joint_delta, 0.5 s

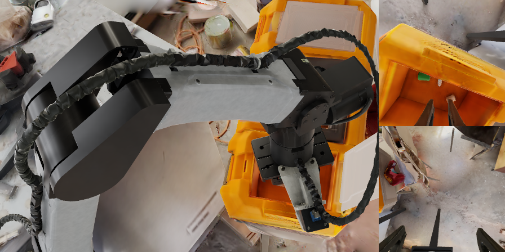R joints -13 77 98 -84 -6 -11, 276 -355 314, 47 -1 -88, -1 -100 0, 93. L joints -40 115 74 -51 6 105, 258 75 7, -9 -6 -99, -58 82 0, 20. Camera 5 13 713, 35 31 -88, 40 -90 -16

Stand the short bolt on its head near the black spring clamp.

R500500500500500500501 L500532485542514484501
